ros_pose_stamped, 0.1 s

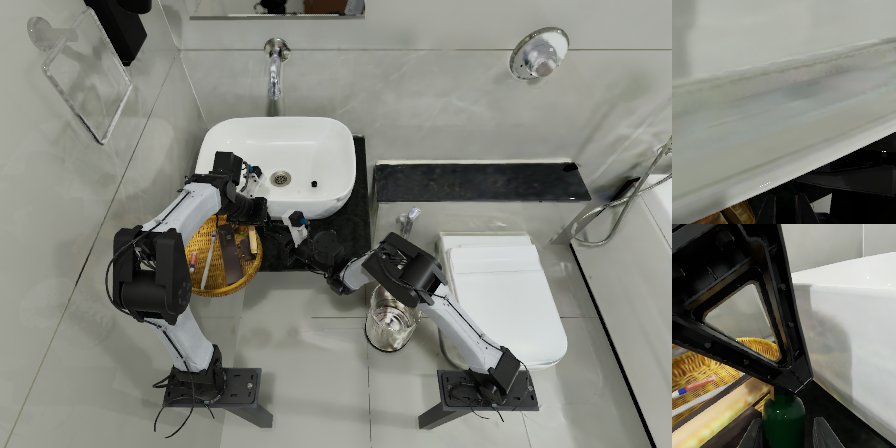R 378 205 79, 51 86 3, 85 -49 -20, 31. L 392 221 114, 30 -36 -89, -22 -93 30, 13. Camera -151 20 905, 56 1 -83, 1 -100 -1
right_pose: {position: {x: 0.3776, y: 0.2051, z: 0.0787}, orientation: {x: -0.638, y: -0.283, z: -0.583, w: 0.416}}
right_gripper: {position: 0.0308}
left_pose: {position: {x: 0.3922, y: 0.2207, z: 0.1139}, orientation: {x: 0.968, y: -0.085, z: 0.168, w: 0.169}}
left_gripper: {position: 0.0133}

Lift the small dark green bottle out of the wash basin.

right_pose: {position: {x: 0.3777, y: 0.2051, z: 0.0796}, orientation: {x: -0.634, y: -0.285, z: -0.587, w: 0.416}}
right_gripper: {position: 0.0116}
left_pose: {position: {x: 0.3923, y: 0.2210, z: 0.1138}, orientation: {x: 0.968, y: -0.085, z: 0.166, w: 0.168}}
left_gripper: {position: 0.0063}
